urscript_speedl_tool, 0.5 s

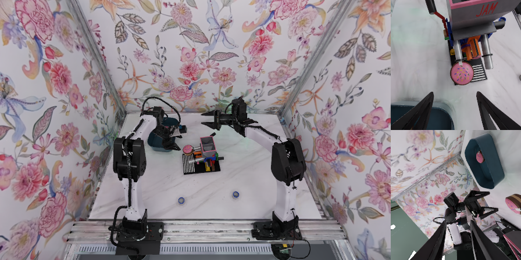R 50 630 590, -96 19 21, 5 84 -54, 41. L -81 745 519, 65 76 -2, -6 2 -100, 77. Camera 882, 1 77 63, 100 -1 0

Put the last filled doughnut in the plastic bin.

speedl(in_tool([0.000, 0.000, 0.000, 0.00, 0.00, 0.00]), a=5) # right
rq_move(142) # right
speedl(in_tool([-0.003, 0.011, 0.022, -0.03, 0.02, 0.13]), a=5) # left
rq_move(43) # left
